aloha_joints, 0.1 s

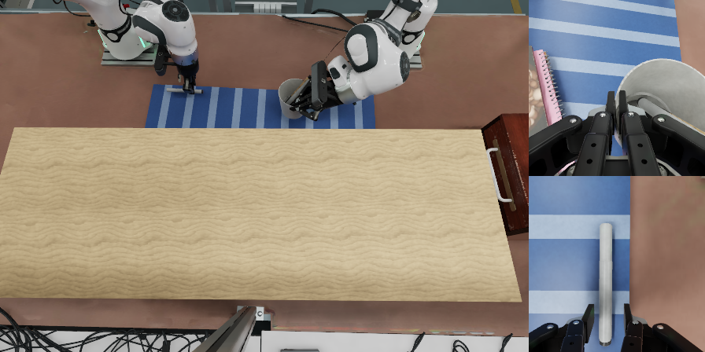R joints 44 4 10 -164 -16 164 163, 188 -255 27, 0 -10 -99, -100 5 -1, 35. L joints -20 7 -19 -142 -83 145 120, 342 113 147, -10 -71 -69, -99 0 14, 7. Camera 880 27 1034, -32 -1 -95, -1 100 -1
[-0.355, 0.121, -0.334, -2.480, -1.452, 2.530, 2.098, 0.07, 0.769, 0.073, 0.169, -2.865, -0.284, 2.859, 2.836, 0.40]

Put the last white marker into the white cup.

[-0.355, 0.121, -0.334, -2.480, -1.452, 2.530, 2.098, 0.00, 0.768, 0.111, 0.157, -2.841, -0.292, 2.868, 2.835, 0.40]
